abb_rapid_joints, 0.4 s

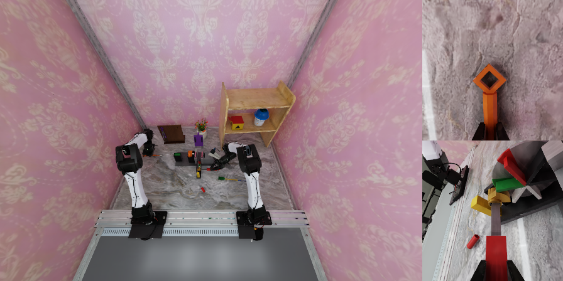R joints 16 132 87 -70 -65 -66, 296 -61 60, -43 82 -38, 68 2 -73, 20. L joints 11 131 102 -58 -15 -79, 434 433 15, -1 25 -97, 100 1 0, 11. Camera -111 -54 898, 62 0 -79, 0 -100 0
T_ROB_R: MoveAbsJ [16.1,131.7,87.5,-70.3,-65.4,-66.2], vmax, fine, tool0;
T_ROB_R: g_MoveTo 19.6;
T_ROB_L: MoveAbsJ [11.3,131.5,102.3,-57.6,-14.6,-79.4], vmax, fine, tool0;
T_ROB_L: g_MoveTo 11.1;

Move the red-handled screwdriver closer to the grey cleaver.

T_ROB_R: MoveAbsJ [17.0,132.5,88.5,-70.4,-65.5,-66.7], vmax, fine, tool0;
T_ROB_R: g_MoveTo 7.0;
T_ROB_L: g_MoveTo 2.4;
